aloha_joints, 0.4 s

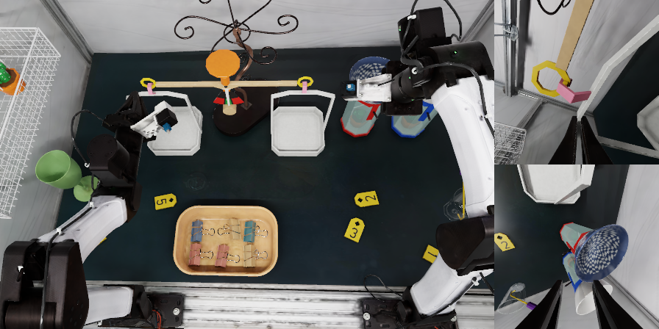R joints 8 108 116 -74 3 -82, 431 -252 243, 41 0 -91, 91 0 41, 40. L joints -1 85 35 52 0 68, 443 304 238, 100 -1 2, 1 -38 -93, 4. Camera 9 0 876, 39 7 -92, 2 -100 -7
[-0.009, 1.490, 0.604, 0.901, 0.001, 1.189, 0.04, 0.146, 1.883, 2.021, -1.289, 0.058, -1.428, 0.45]

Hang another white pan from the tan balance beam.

[-0.009, 1.491, 0.599, 0.887, 0.002, 1.190, 0.00, 0.146, 1.883, 2.021, -1.289, 0.058, -1.428, 0.46]
